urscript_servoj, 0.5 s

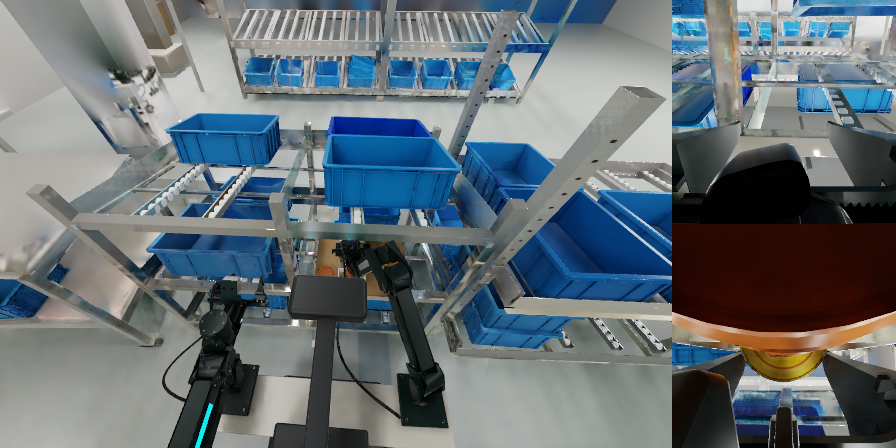R joints 25 145 78 32 22 13, 547 -72 38, 85 0 -53, 0 100 -1, 67. L joints 0 3 0 -3 1 -1, 245 255 259, 100 -3 -9, 3 100 -1, 84. Camera -113 -30 951, 65 3 -76, 5 -100 0
servoj([0.4317, 2.5305, 1.3614, 0.5580, 0.3821, 0.2296]) # right
rq_move(50) # right
servoj([0.0054, 0.0519, -0.0008, -0.0442, 0.0220, -0.0092]) # left
rq_move(0) # left

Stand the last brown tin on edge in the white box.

servoj([0.4315, 2.5496, 1.3731, 0.5631, 0.3799, 0.2419]) # right
rq_move(4) # right
